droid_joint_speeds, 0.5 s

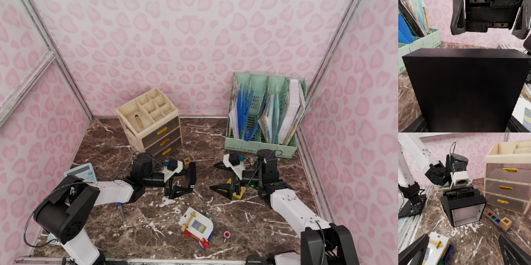R joints 10 75 37 7 -69 -22, 269 -103 213, 16 97 -19, 97 -18 -14, 95. L joints -27 100 41 36 57 15, 282 -2 144, 5 -97 -22, -99 -8 10, 77. Camera -103 -57 912, 63 2 -77, 1 -100 -1

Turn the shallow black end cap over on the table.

[0.16, 0.42, 0.00, 1.15, -0.03, 0.55, 0.01, 0.01, 0.04, 0.00, 0.23, 0.02, -0.08, 0.35]
